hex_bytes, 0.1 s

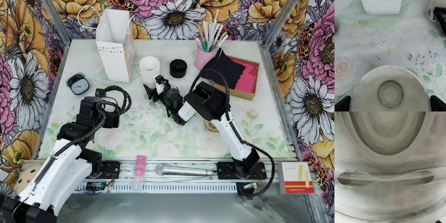R -60 840 604, -60 3 80, 80 0 60, 73. L -237 774 398, 8 72 69, 99 0 -12, 93. Camera 889, 2 89 46, 100 -2 0

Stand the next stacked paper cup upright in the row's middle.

80080080080080080040B84F7FE79E7FD7F77FD000
